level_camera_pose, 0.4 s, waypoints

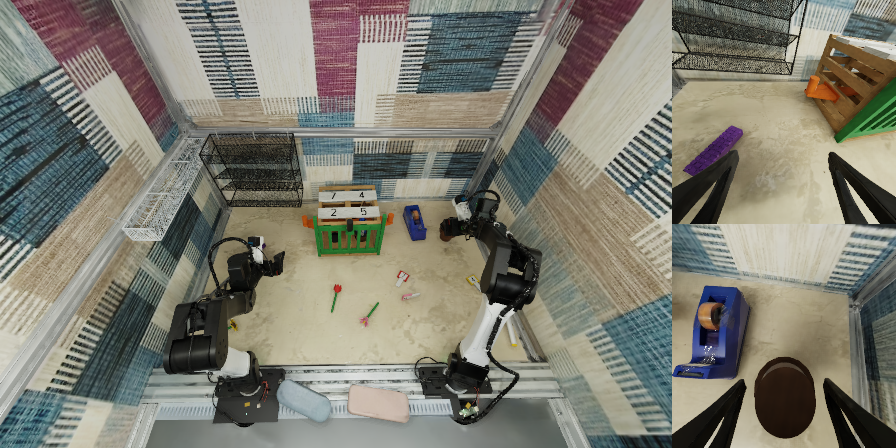R 449 805 653, -12 71 69, 99 0 17, 80. L -259 785 514, 25 34 91, 97 -12 -22, 93. Camera 897, -2 77 64, 100 2 0
R612701413488571569599500517080 L435696378525534591597488478093

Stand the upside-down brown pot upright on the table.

R612701413488571569599500517076 L436696378526534590596487477093
